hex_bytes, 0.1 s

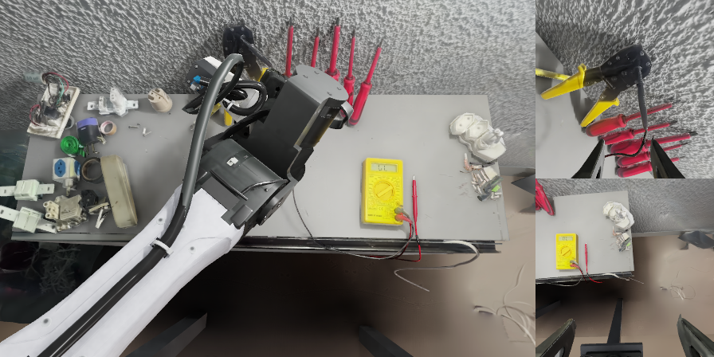R 399 313 -14, 4 90 44, 100 0 -9, 92. L -15 435 247, -9 54 84, 55 -67 49, 40. Camera 622, -3 97 23, 100 3 0

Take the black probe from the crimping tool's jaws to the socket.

80080080080080080000080280E8048008008008FB
